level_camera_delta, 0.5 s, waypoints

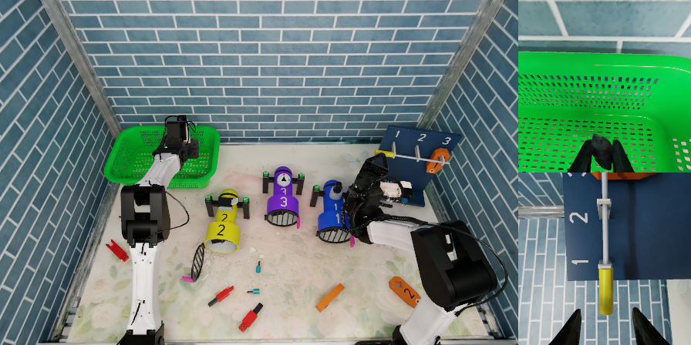R 348 672 576, 54 1 84, 0 100 -1, 48. L -265 813 776, -5 64 77, 100 2 4, 18. Camera 886, 0 78 63, 100 0 0

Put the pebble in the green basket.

R500500500500500500499 L502515512499504499482
